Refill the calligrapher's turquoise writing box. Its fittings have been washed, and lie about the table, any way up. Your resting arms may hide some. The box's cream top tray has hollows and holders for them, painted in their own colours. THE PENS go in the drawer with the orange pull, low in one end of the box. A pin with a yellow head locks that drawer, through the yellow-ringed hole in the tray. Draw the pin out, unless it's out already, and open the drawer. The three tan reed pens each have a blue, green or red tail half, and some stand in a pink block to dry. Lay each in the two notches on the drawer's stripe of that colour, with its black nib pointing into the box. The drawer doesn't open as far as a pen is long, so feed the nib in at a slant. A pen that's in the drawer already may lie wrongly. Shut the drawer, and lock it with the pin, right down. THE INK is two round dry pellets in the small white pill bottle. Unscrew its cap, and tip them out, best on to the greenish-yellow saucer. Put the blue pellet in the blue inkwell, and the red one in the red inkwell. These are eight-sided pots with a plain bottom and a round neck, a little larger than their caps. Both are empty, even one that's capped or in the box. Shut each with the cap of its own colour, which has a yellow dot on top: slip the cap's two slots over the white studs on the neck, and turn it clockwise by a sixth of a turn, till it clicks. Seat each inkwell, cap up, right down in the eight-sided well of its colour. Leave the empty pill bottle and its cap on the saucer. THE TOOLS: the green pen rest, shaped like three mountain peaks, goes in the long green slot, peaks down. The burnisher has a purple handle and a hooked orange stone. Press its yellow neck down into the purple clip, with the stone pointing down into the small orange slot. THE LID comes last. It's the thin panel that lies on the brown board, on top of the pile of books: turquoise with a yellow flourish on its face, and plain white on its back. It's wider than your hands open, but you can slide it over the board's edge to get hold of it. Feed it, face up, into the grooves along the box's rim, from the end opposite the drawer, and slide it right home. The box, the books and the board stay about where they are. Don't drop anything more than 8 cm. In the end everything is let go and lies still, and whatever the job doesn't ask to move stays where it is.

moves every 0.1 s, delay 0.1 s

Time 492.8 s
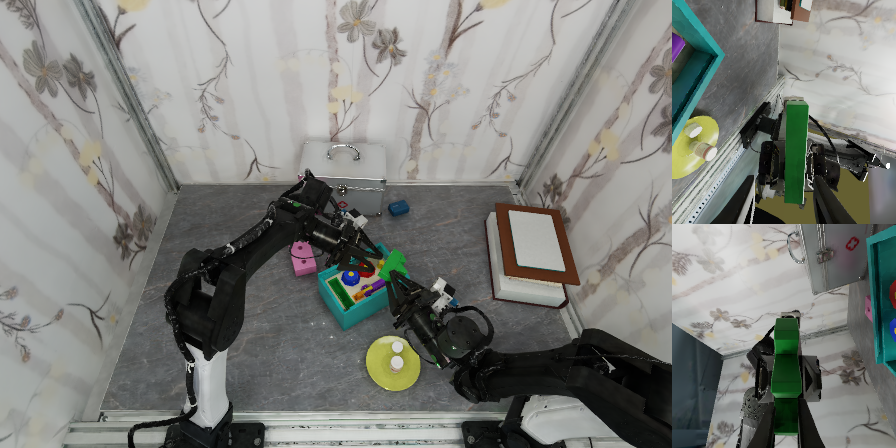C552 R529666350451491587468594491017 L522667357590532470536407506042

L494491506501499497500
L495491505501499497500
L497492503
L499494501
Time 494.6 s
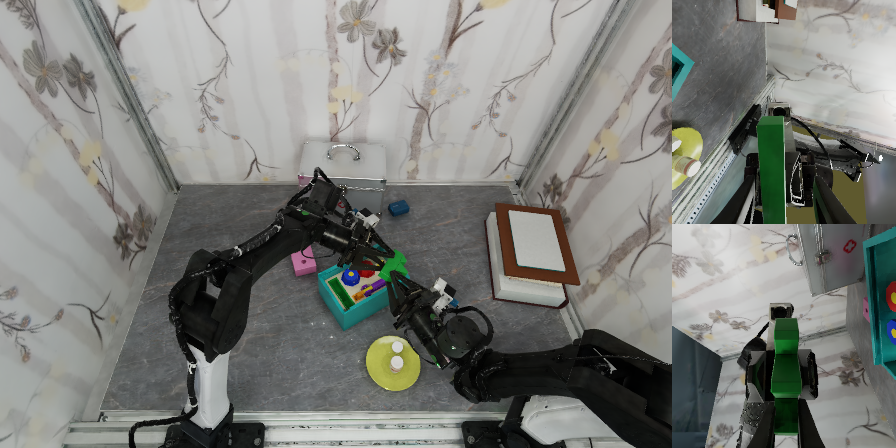C552 R529666350451491587468594491017 L529665357592526470529405506042

L503510498498498503500
L503510498499499503500
L503510498499499503500
L502507498
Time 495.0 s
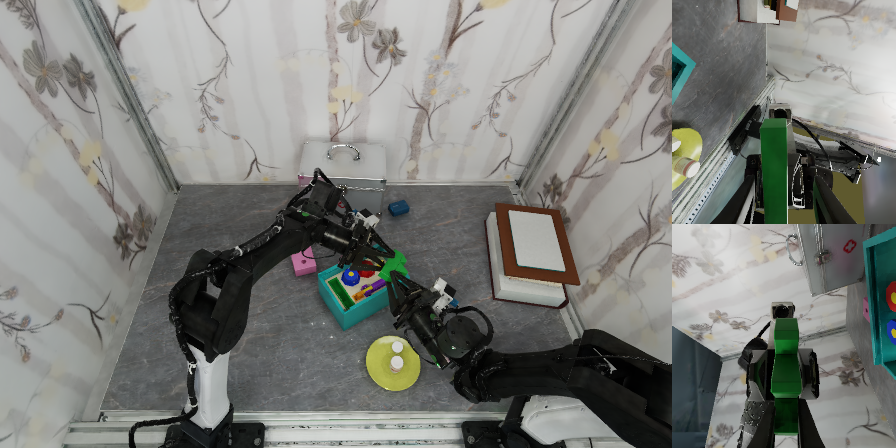C552 R529666350451491587468594491017 L530667356591527470530405507042

L501507499
L500505500
hold
hold
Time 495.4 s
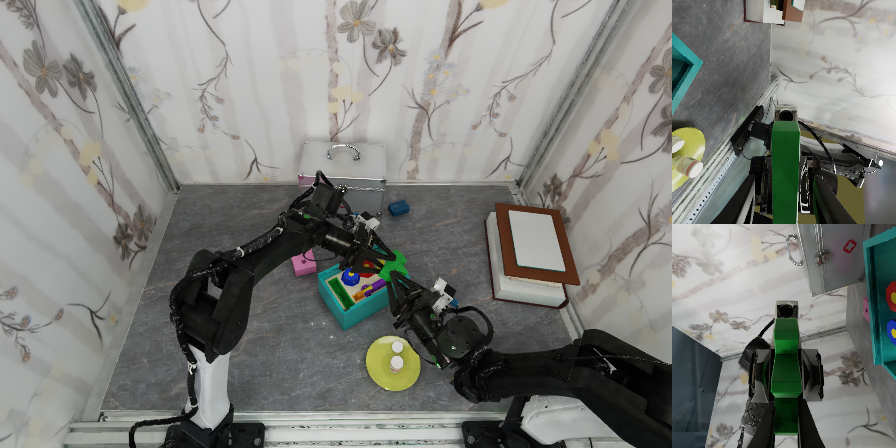C552 R529666350451491587468594491017 L530668356591528470532406508042

L500500500500500500460
L500500500500500500460
L500500500500500500479
L500500500500500500485
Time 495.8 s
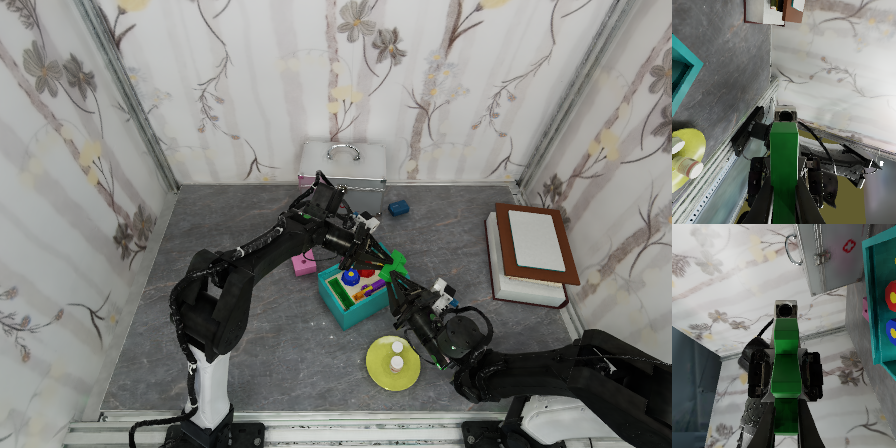C552 R529666350451492587468594491017 L530668356591528470532405508016

L500500500500500500485
L500500500500500500485
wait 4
R500499500501500500514
R500499500501500500514
R500499500501500500512
hold
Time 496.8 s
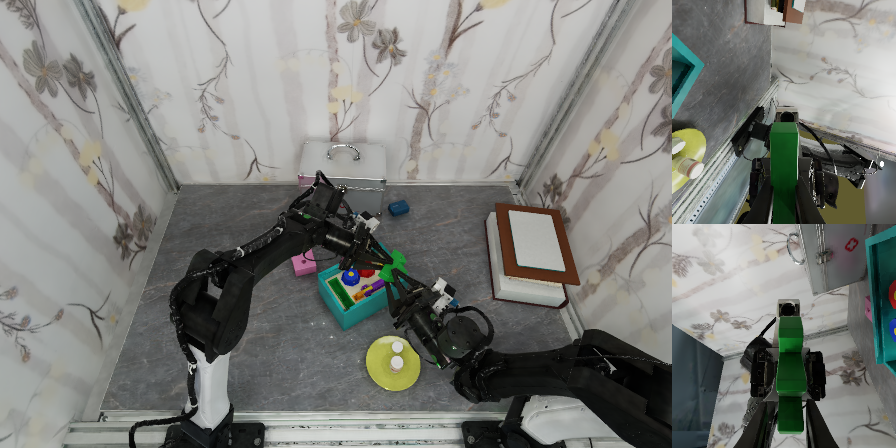C552 R529665350451490586467594492029 L530668356591529471532406508016

R500503500
R500504500
R501504497
R502504495
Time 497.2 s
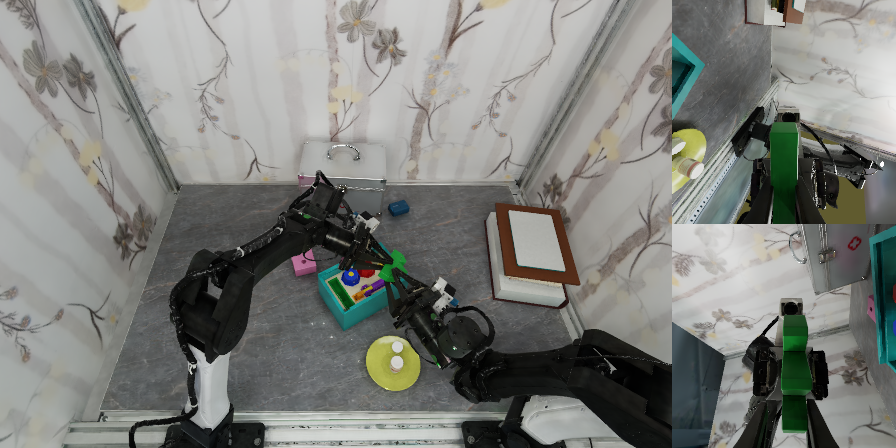C552 R529665349451490586467594492029 L530668356591529471532406508016

R507505488
R511503482
R513502478 L502502502499498504490
R515504479 L505504504499496508490
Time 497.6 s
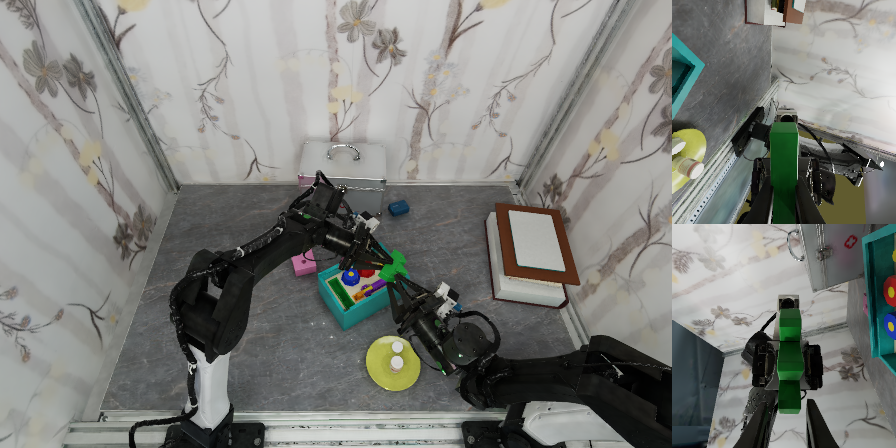C552 R531665344449488585466594492029 L530668356591529471532406508016

R513508485498503498500 L507509510498489521490
R511510490497503497500 L509512516497483532490
R507509496497503497500 L502516520498476543490
R504510499497503496500 L491525520497471551490
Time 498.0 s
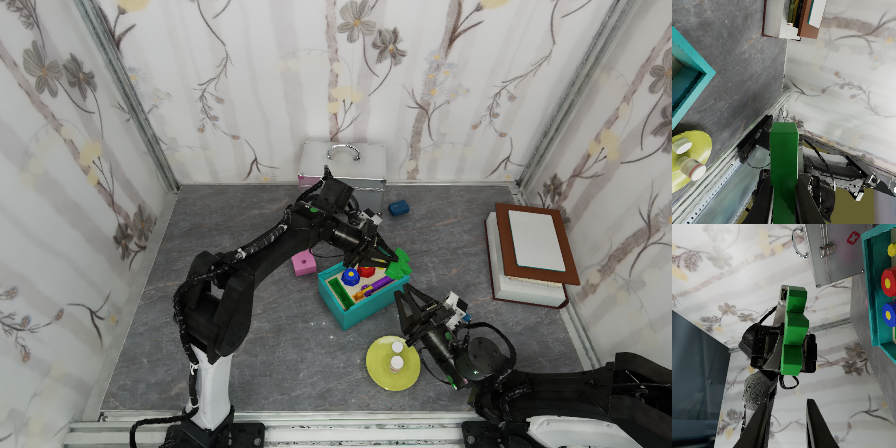C552 R534664340449487585465593493029 L534667359586548481550414510016

R502510501497503496500 L473528517499467556490
R502510501498502496500 L458527515501464558490
R502508501498502497500 L442517512506464559490
R501508500498501497500 L432508509509464558490
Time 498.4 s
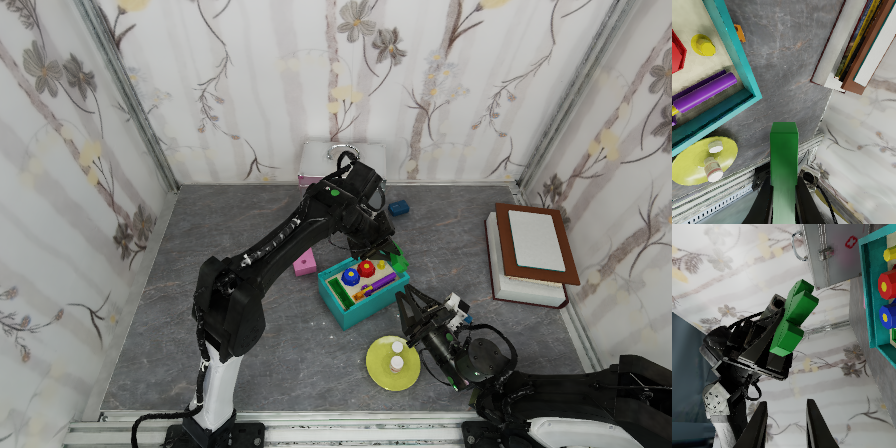C552 R535665340450489586466594493029 L529667363551585509581449528016

R501508500498501498500 L427509505511468555490
R501506500 L424514499510472552490
R501504500 L430536493504480545490
L440551491499486537490
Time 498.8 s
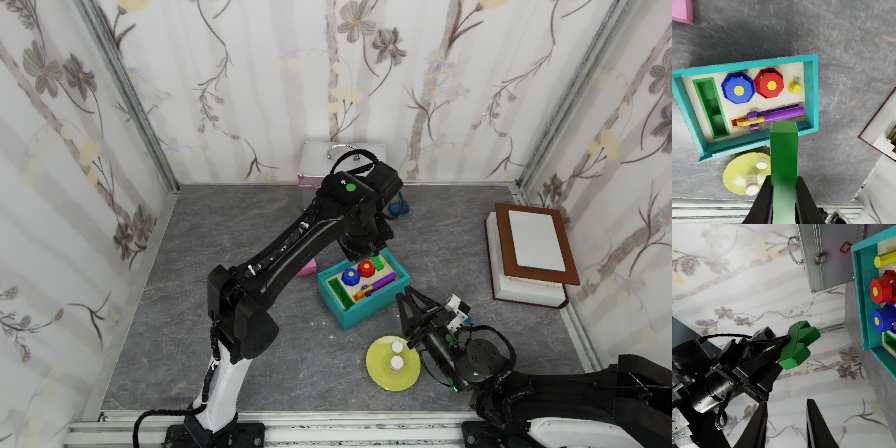C552 R535667340450491586468594492029 L515668362513596523588478542016

L454557492497491527490
L469546495500494516490
L484523503505497507490
L492508507507498502490
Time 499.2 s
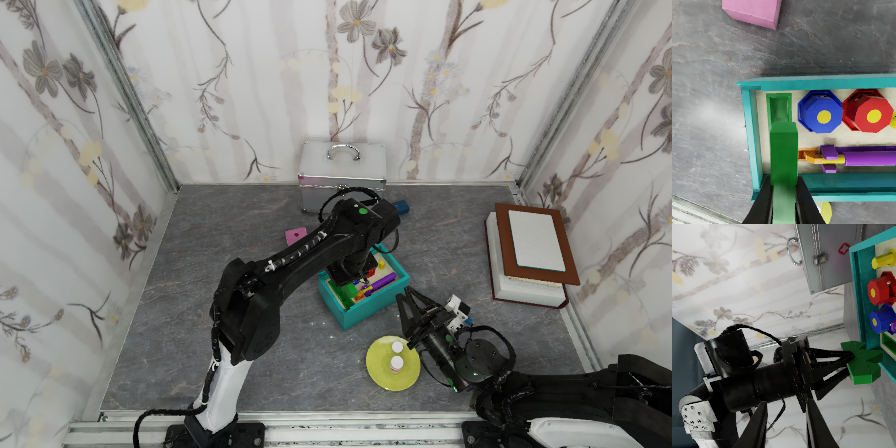C552 R535667340450491586468594492029 L504690357489599513588503548016

L495494508508498501490
L494489507507498501490
L492488505506498502490
L491490503504498503490
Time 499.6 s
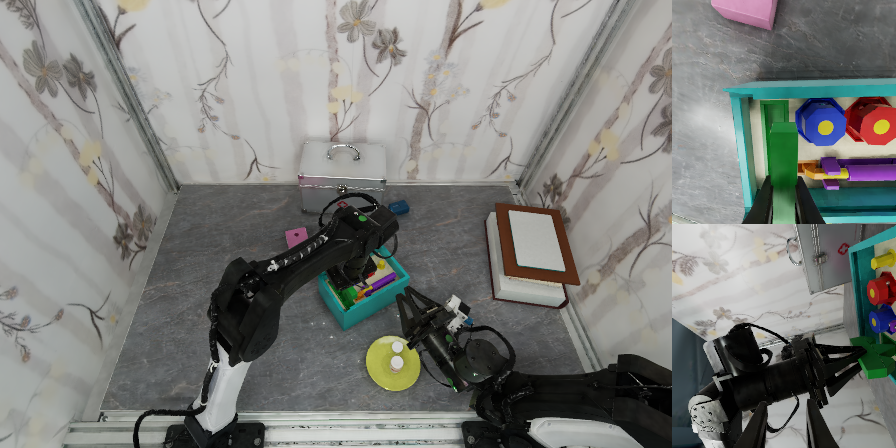C552 R535667340450491586468594492029 L506691359492598517588499548016

L490490502504498504490
L489490501503498504490
L490491501503499504490
L492493499502499503490
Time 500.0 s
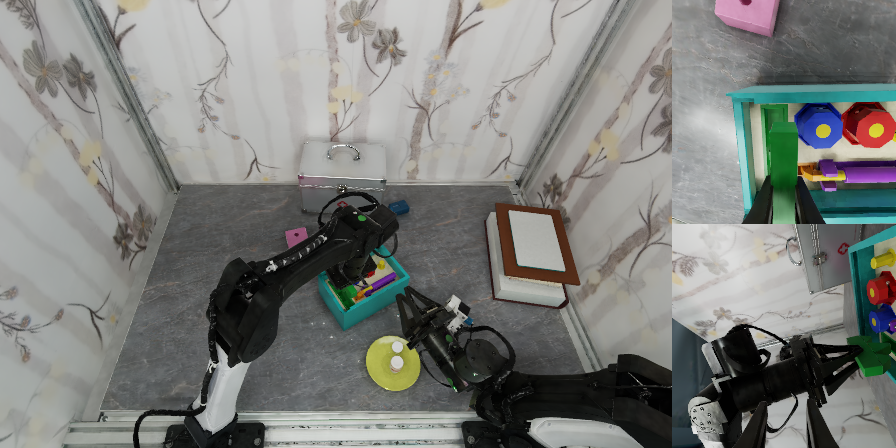C552 R535667340450491586468594491029 L504689359490598519587499549016

L495496499
L497500499
L499502499
L501502499
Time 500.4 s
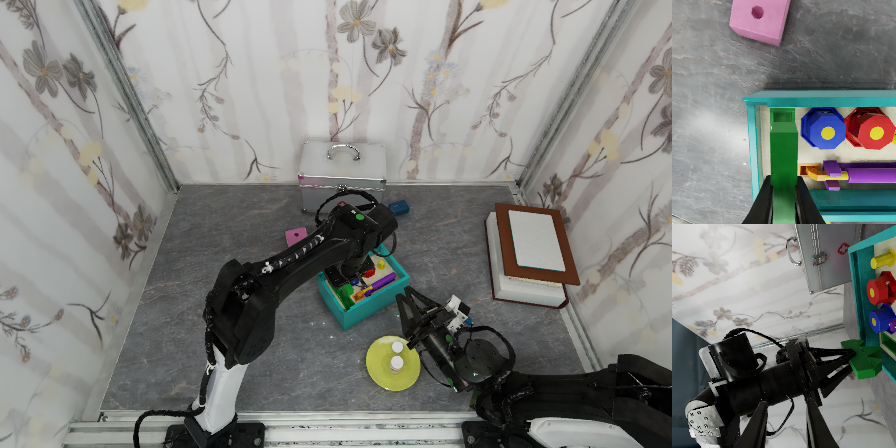C552 R535667340450491586468594491029 L503688359488597521587500549016

L501502499
L501502500
L501502500
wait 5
L501504498
L501506496
L501507496
L502506498
L503505501
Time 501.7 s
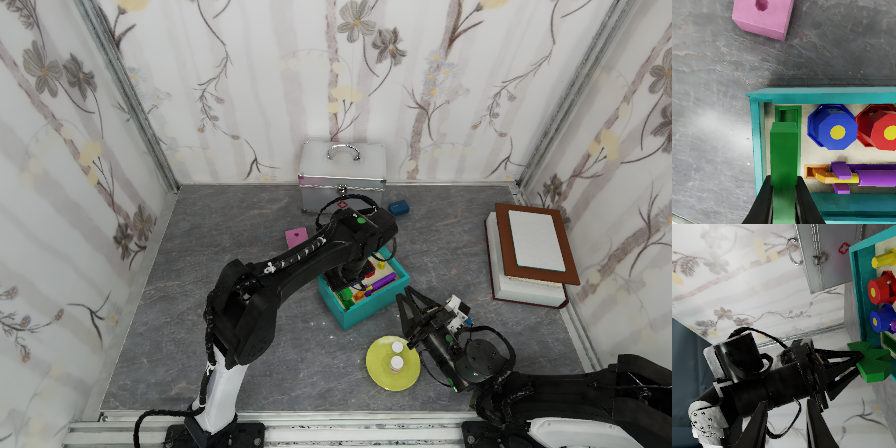C552 R535667340451491586467594492029 L503691357487597519587502549016

L503503502
L502501502
L502499502
L502498502
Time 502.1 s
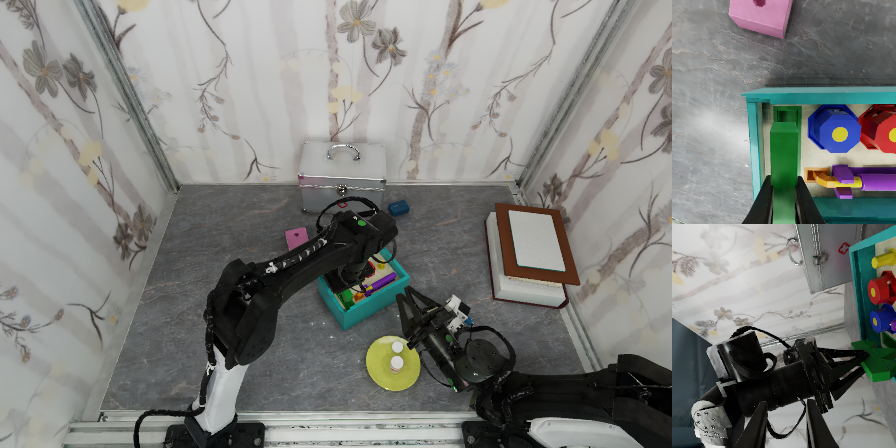C552 R535667340451491586467594492029 L503692358487597519587502549016

L501498501
L501498501
L501498501
L501498501
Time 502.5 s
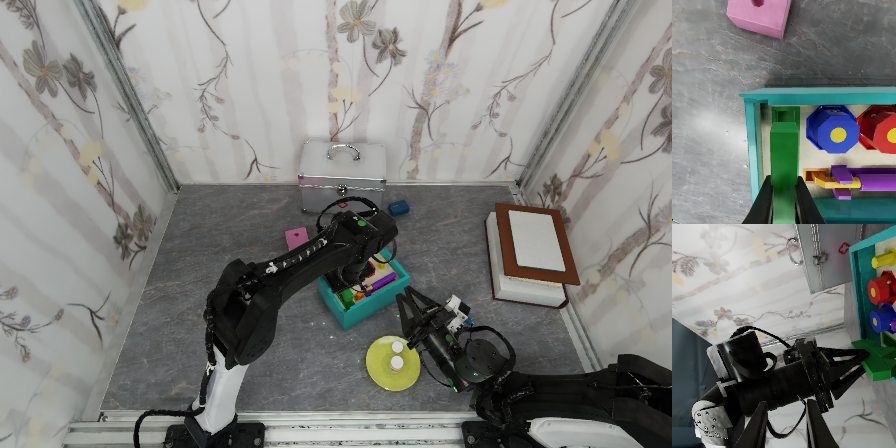C552 R535667340451491586467594492029 L503692358487597520587501549016

L501497501
L500497500
L500498500
L500498500
hold
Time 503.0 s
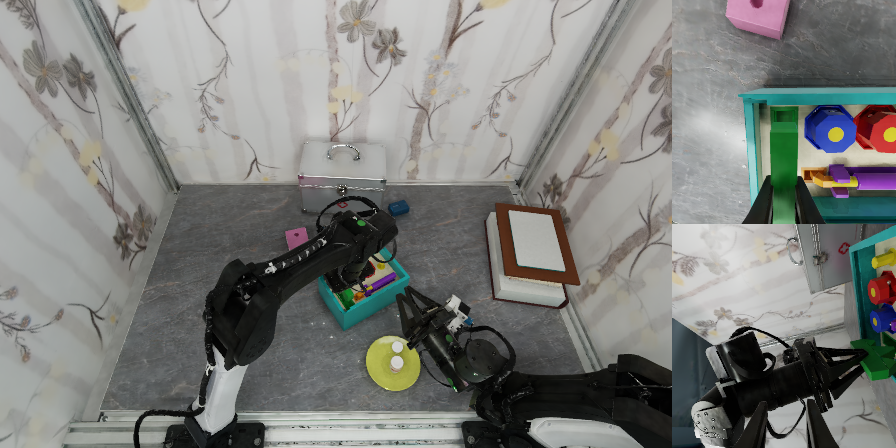C552 R535667340451491586467594492029 L503691358488597520587500549016

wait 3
L500503499
L499505499499499500490
L500507499
L500506499
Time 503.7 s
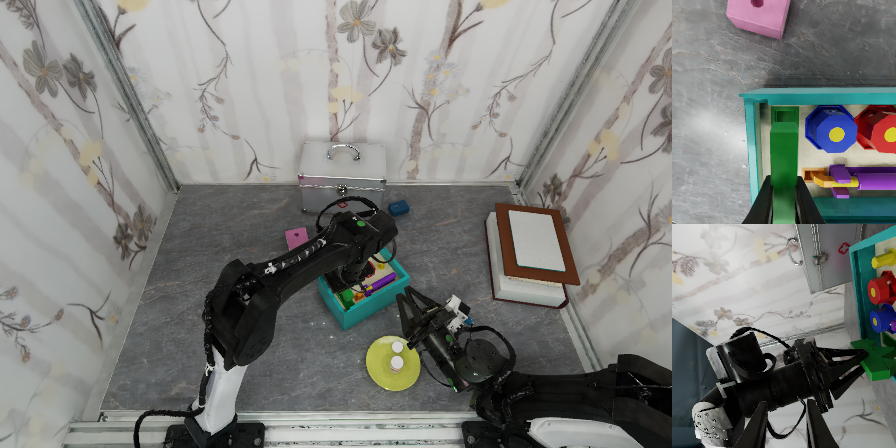C552 R535667340451491586467594492029 L503692358488597520587501549016

L501507500
L501507500
L501507501
L501507502
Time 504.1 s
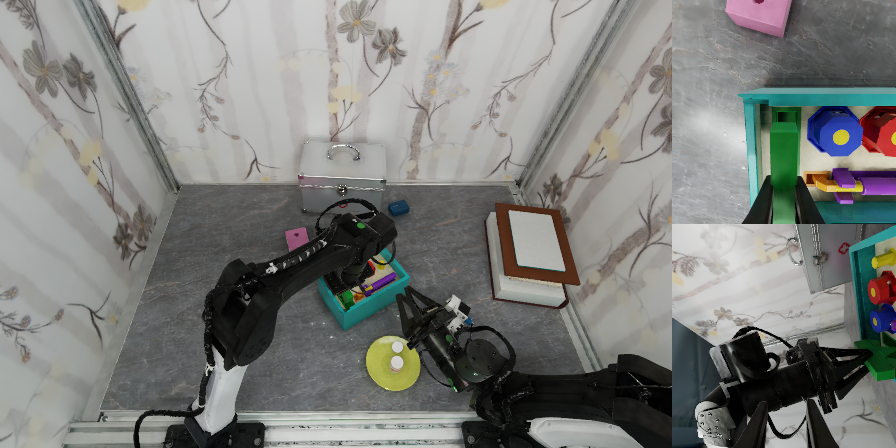C552 R535667340451491586467594492029 L503693358488597520587500550016

L501506501
L501505501
L501504500
L500504500
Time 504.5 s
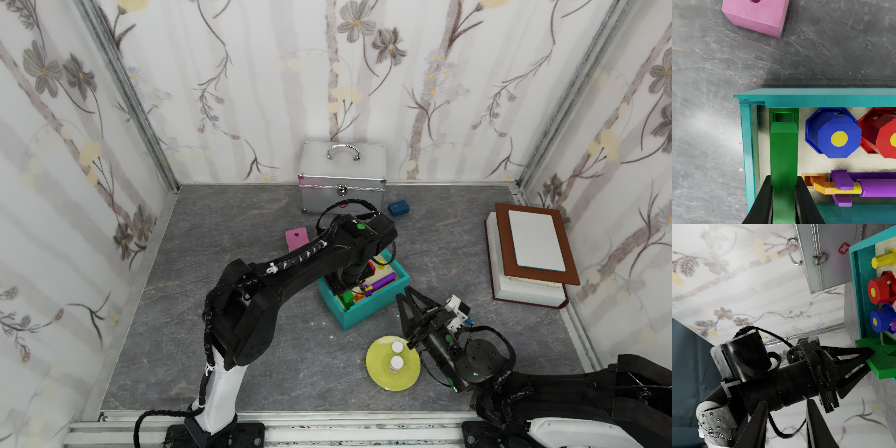C552 R535667340451491586467594492029 L503694358489597520587500550016

L500504500
L500504500
L500504500
L500504500
L500504500
L500504500
L500503500
L500503500
L500503500
L500508500
L500512500
L500513500
L500513500
L501511501
L500510501
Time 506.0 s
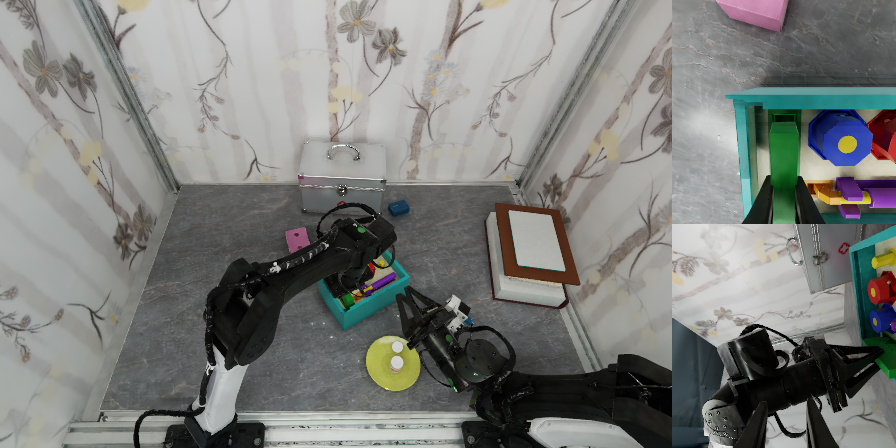C552 R535667340451491586467594492029 L503698358489597520587500550016

L500511501
L500511501
L501509501
L501506501
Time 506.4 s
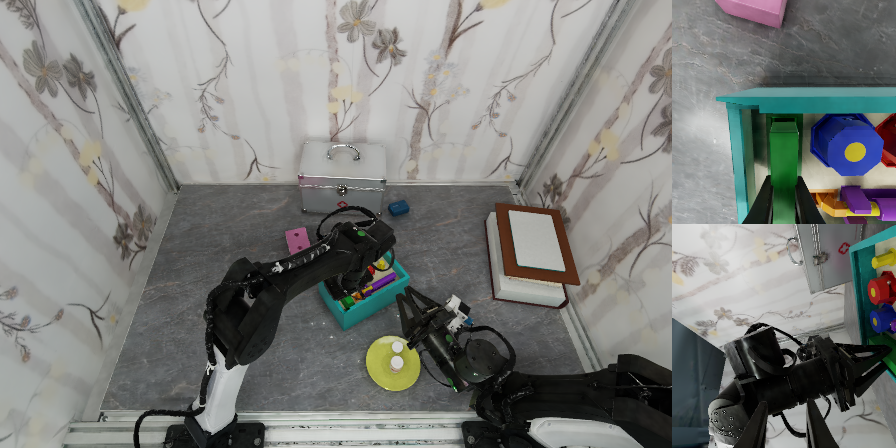C552 R535667340451491586467594492029 L503700358489597520587500550016

L500503500
L500502500
L500502500
hold
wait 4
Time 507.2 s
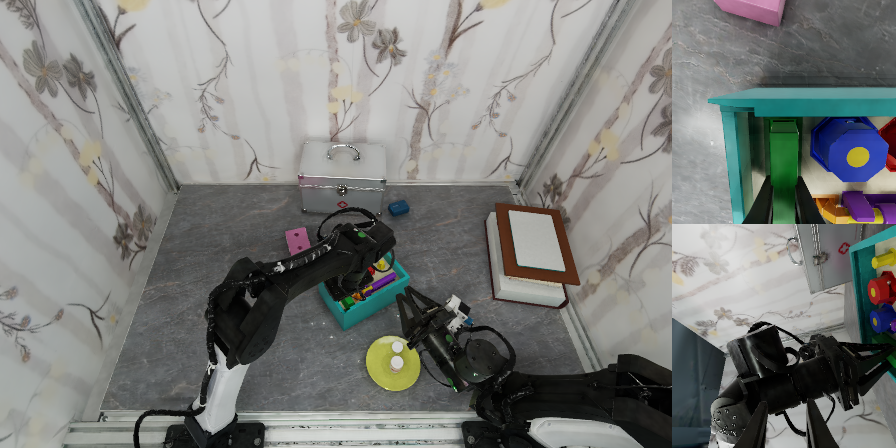C552 R535667340451491586467594492029 L504701358488597520587500550016

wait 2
L499500500501500500514
L499500500501500500514
L499500500501500500513
L500498501
L500497501
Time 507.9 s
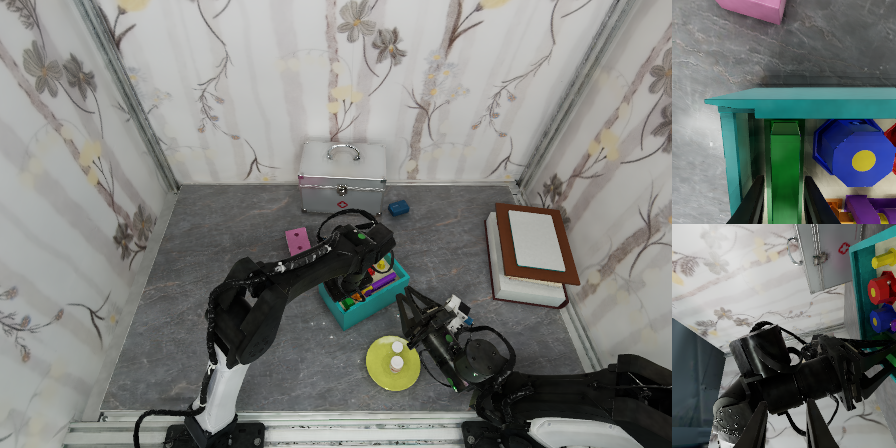C552 R535667340451491586467594492029 L503702358488597520587500550029

L499497501
R500500505500502496471 L500493500
R500501511501504492471 L500489499
R502503526501508480488 L502476496
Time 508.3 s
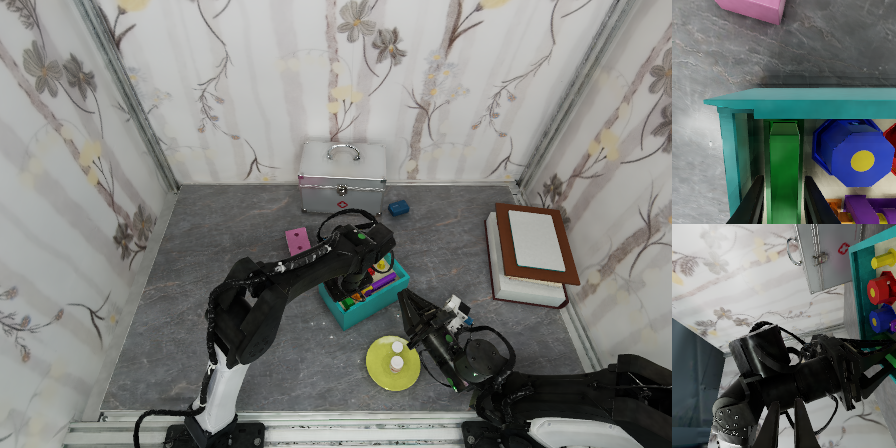C552 R535668340451492587470595492000 L503702358488597520587500550029

R503503539502512471500 L504464494
R510504553501514458500 L505453494
R516511560498514448500 L503451492
R528516562493513441500 L498459491
